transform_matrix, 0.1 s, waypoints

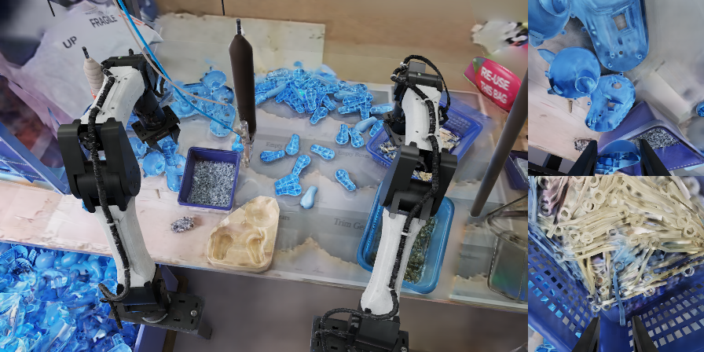R 512 -306 68, 10 -17 -98, -93 -36 -4, 29. L 380 298 115, -5 -10 -99, 70 -71 4, 38. Camera -78 -44 851, 48 9 -87, 16 -99 -2
right matrix: 0.351 -0.931 0.103 0.512 -0.916 -0.364 -0.168 -0.306 0.194 -0.036 -0.980 0.068; gripper: 0.029
left matrix: 0.712 0.701 -0.046 0.380 0.695 -0.712 -0.098 0.298 -0.101 0.038 -0.994 0.115; gripper: 0.038

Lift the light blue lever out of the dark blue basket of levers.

right matrix: 0.352 -0.929 0.111 0.512 -0.914 -0.367 -0.172 -0.306 0.201 -0.041 -0.979 0.068; gripper: 0.028
left matrix: 0.713 0.701 -0.025 0.384 0.696 -0.711 -0.101 0.298 -0.089 0.055 -0.995 0.116; gripper: 0.025
